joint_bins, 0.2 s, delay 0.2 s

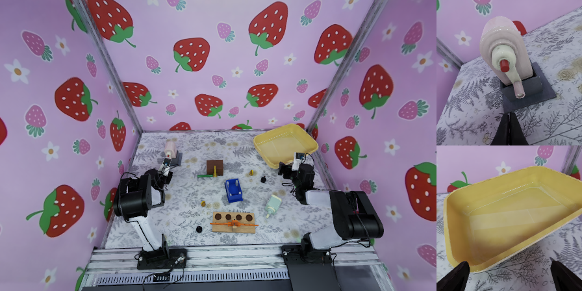R joints -1 87 25 39 3 6, 398 -321 105, 92 -7 -39, -11 -99 -8, 90. L joints 10 108 28 61 11 29, 428 351 69, 95 -2 -32, -15 -90 -40, 0. Camera -128 76 911, 64 -2 -77, -3 -100 0

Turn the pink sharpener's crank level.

128 128 128 128 128 128 255 125 135 138 127 124 114 0
